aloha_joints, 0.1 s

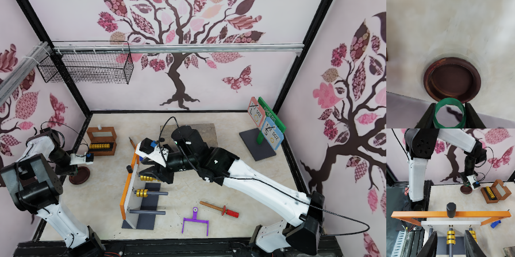R joints 56 82 82 -27 -29 -13, 179 89 342, 6 92 -39, 100 -7 0, 34. L joints 29 111 84 -60 2 105, 327 483 65, 6 0 -100, -97 -25 -6, 35. Camera -124 -51 889, 64 -2 -77, -2 -100 0
[0.503, 1.934, 1.464, -1.042, 0.037, 1.833, 0.38, 0.970, 1.434, 1.436, -0.474, -0.498, -0.235, 0.37]

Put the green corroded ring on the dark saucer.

[0.498, 1.949, 1.437, -0.988, 0.034, 1.828, 0.32, 0.970, 1.434, 1.436, -0.474, -0.498, -0.235, 0.36]
